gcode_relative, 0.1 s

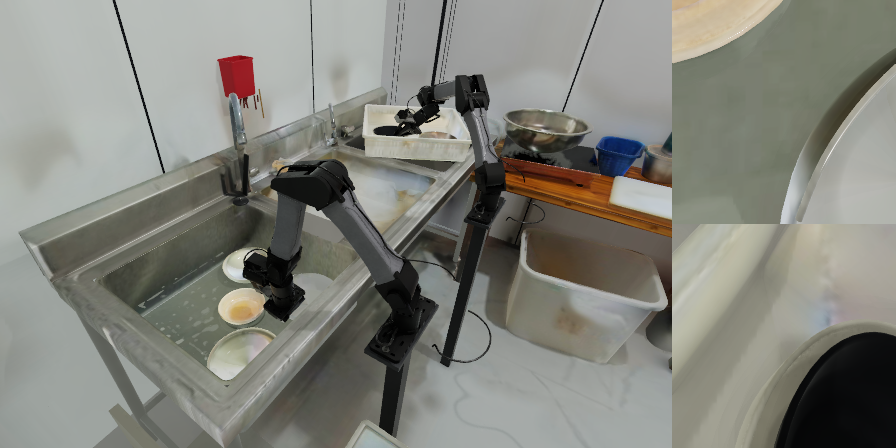R 476 -565 169, 66 35 -66, 74 -45 50, 17. L 337 338 -70, 19 -23 -95, -2 -97 23, 41. Camera -193 848 707, 48 -68 -55, -82 -58 0

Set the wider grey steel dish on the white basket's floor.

T1 G91 G1 X-0.6 Y-0.6 Z-0.1 A0.0 B0.0 C0.0 S18.0
T2 G91 G1 X0.0 Y0.0 Z0.0 A0.0 B0.0 C0.0 S29.6
